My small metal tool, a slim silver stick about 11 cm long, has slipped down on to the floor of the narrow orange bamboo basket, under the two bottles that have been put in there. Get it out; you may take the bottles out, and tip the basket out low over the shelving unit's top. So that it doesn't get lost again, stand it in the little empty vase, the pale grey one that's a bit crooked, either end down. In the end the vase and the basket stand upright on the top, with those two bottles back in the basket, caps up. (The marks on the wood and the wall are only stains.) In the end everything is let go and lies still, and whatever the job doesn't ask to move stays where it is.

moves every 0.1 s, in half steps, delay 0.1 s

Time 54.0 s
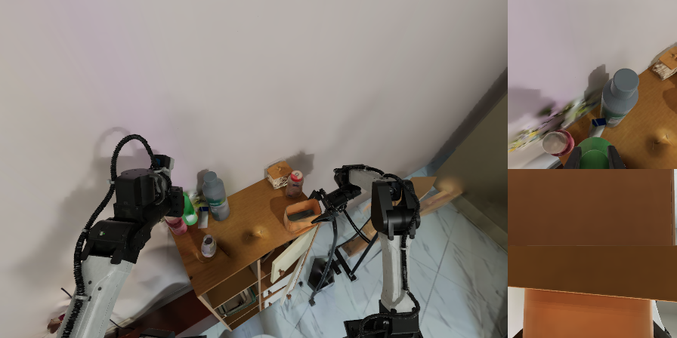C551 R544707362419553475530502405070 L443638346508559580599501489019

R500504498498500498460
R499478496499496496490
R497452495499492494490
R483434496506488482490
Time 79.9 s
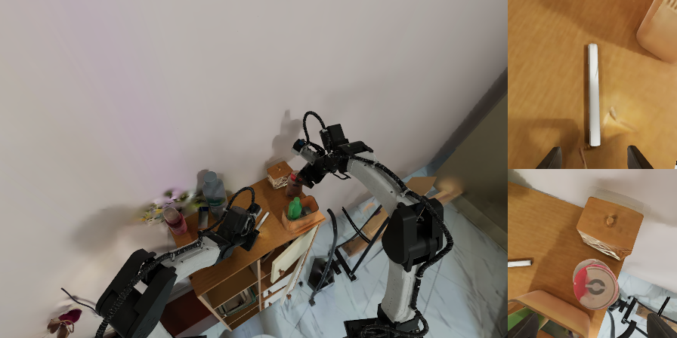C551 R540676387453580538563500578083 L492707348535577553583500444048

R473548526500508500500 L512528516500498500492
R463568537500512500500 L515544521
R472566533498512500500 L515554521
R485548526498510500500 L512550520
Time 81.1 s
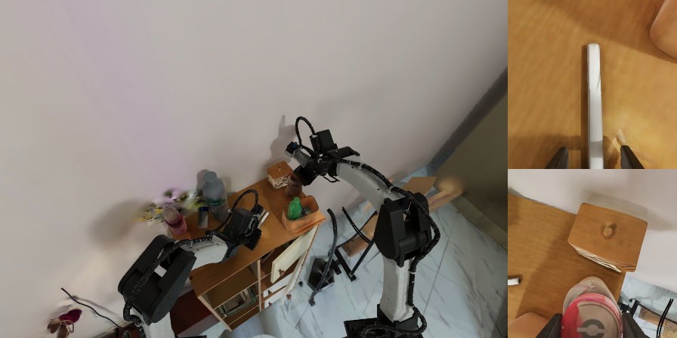C551 R535683392455579541567500574045 L495716353536576554583500444039

R500508500498500498460 L496522493
R500508500498500498460 L496516493
R500508500498500498460 L494516491495498503500
R502482498 L494516491495498503462
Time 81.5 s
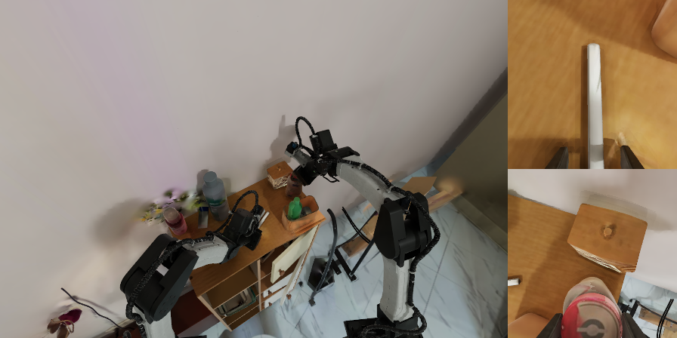C551 R535683392455579541567500574045 L495717353536575555583501445039

R501456496 L494516491495498503462
R503428493 L494516491493500504483
R504400489 L495516489493502504491
R504382489 L497516488493502504491
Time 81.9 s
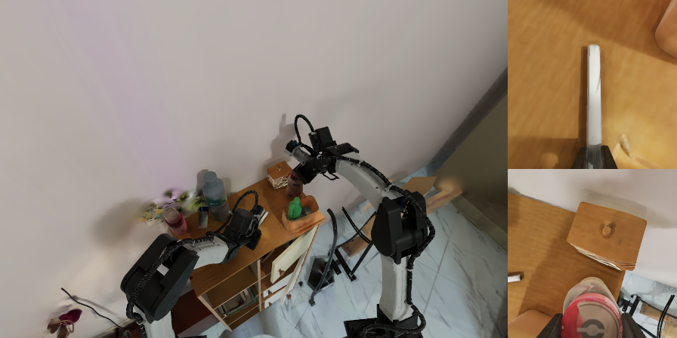C551 R535681392456581539567501574045 L495717353535575556584501446011

R503376485505498503490 L495516489493500504491
R504382481 L495514489493500504491
R506396478 L495514489493500504491
R516404460498488500490 L495488489493502504491
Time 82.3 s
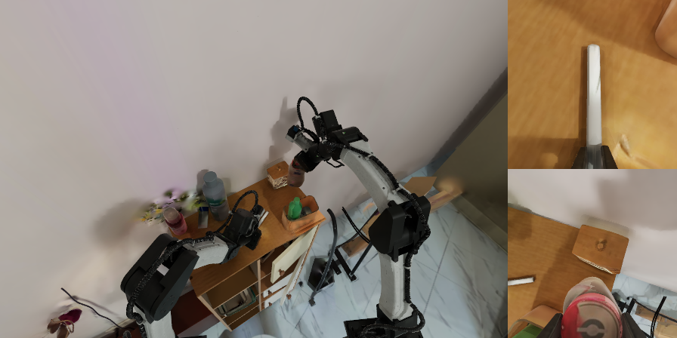C551 R535664393455579542567499574045 L495717353535575556584501446011

R526410441496476501490 L495460489493502504491
R530436422496462499490 L488434482493510516491
R531456416498452500490 L481408478493518526491
R529478408498446500490 L479402480499528535491
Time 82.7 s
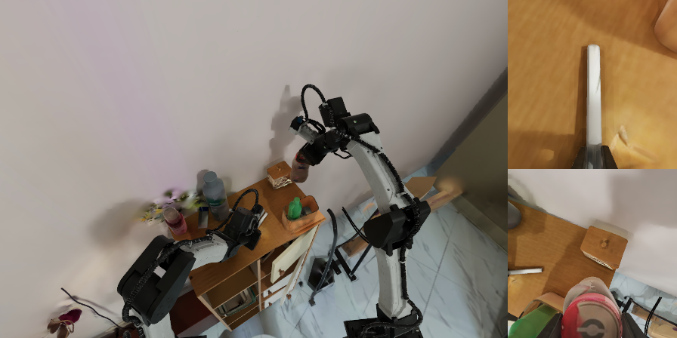C551 R537655389453581536561499580045 L494715351532579552583502445011

R523468401503442503490 L481402486504534538491
R517448400512440510490 L479410488507538540491
R515440400515438513490 L476418485507538543491
R506466407515446513490 L475416487509538543491
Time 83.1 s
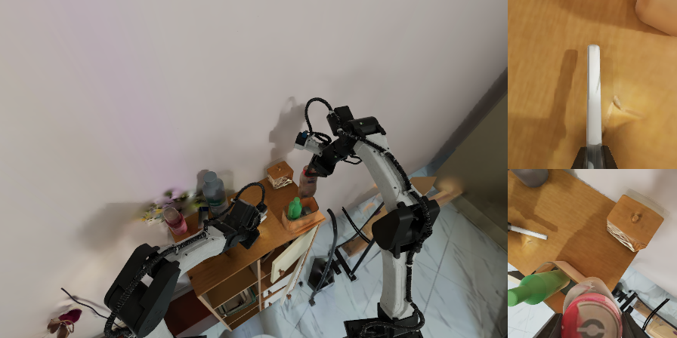C551 R542661379449584519541504591045 L491707347524587544573513433011

R498494415515456513490 L475412489511538541491
R490494435513470512490 L481418498512528528491
R489480459513480512490 L479418498512528528491
R486476474504486509490 L477416497511530532491
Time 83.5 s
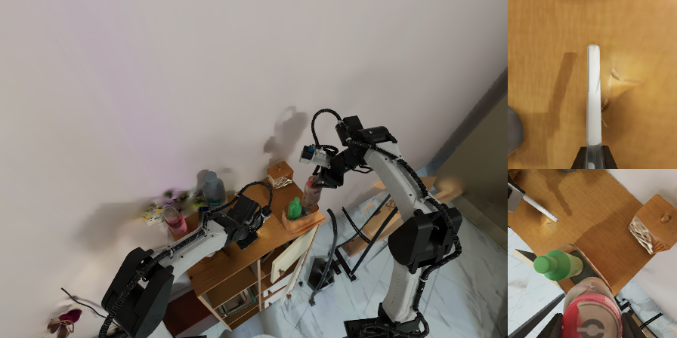C551 R545663370445582514525501597045 L487702344513591539558524422011

R487476478504490509490 L477408497512536536491
R487476478502490510490 L477402497512538536491
R487476478502492510490 L472404494512538538491
R489476480502494510490 L469406488511538541491
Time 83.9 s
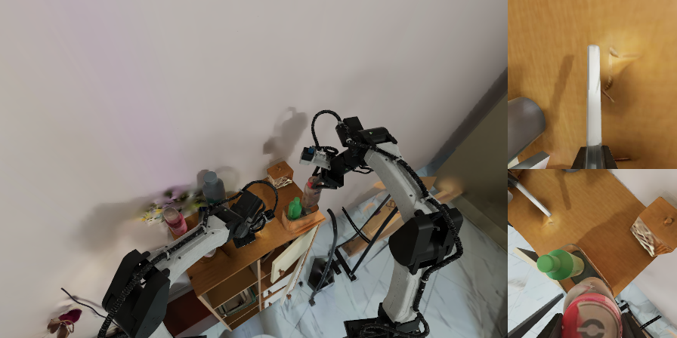C551 R544663369444582513522500598045 L485696342503593536539533414011

R492476483502496508490 L469406488511538541491
R495476487503498505490 L467406489511538541491
R498480492 L465406489511536541491
R502484498 L463406488509536541491
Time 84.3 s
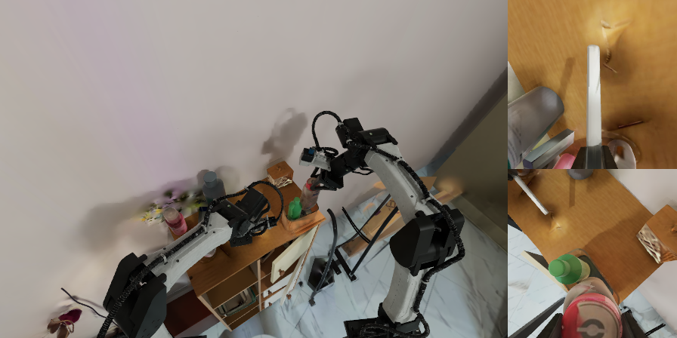C551 R543662367441580511520502598045 L481690340490593536516538409011

R502492500 L464404487509536541491
L464404487509536541491
R503504503 L462408486509536541491
R503504503 L460408484507538541491
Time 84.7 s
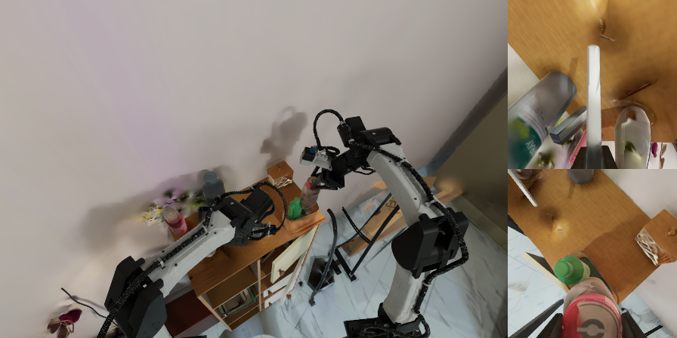C551 R543660366440579512519500598045 L478683338478590539492538408011

R503504503 L458408485507536541491
R503504503 L460404486509536541491
R503504503 L460402486509536541491
R503502503 L460404484509538541491
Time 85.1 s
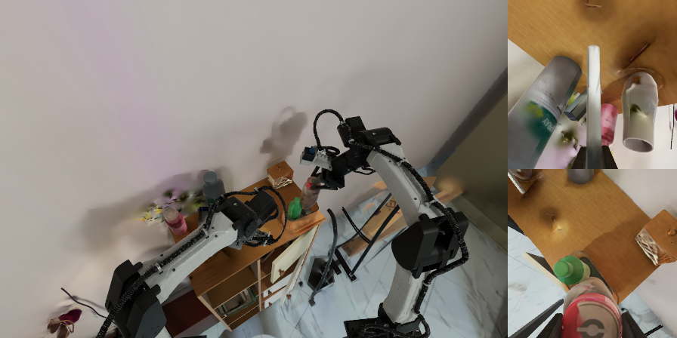C551 R543660366440579512519500598045 L474677335467584542468532411011

R503502503 L458404485509536541491
R503502503 L458404485509536541491
R503502503 L458404485509536543491
R503502503 L458404485507536543491
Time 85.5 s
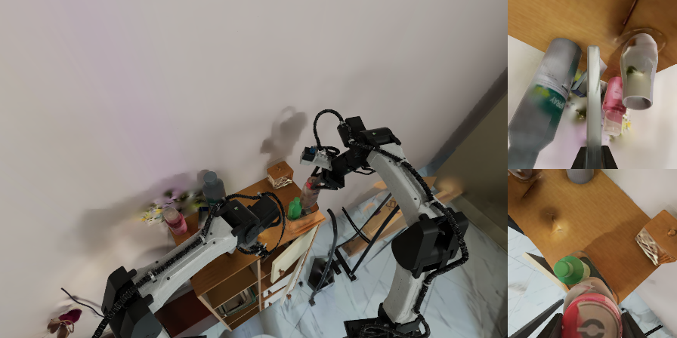C551 R543660366440579512519500598045 L471670333458577548447523418011

R503502503 L456404485507536543491
R500502502 L455406483507536543491
L455408483507536543491
L455414481507536543491
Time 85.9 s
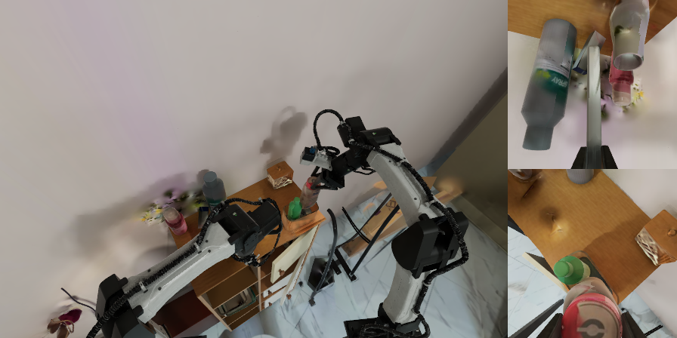C551 R543660366440579512519500598045 L468662331453568556430510429011

L460434484506526536491
L465462489506516525491
L471480496505510515491
L475488497506506511491
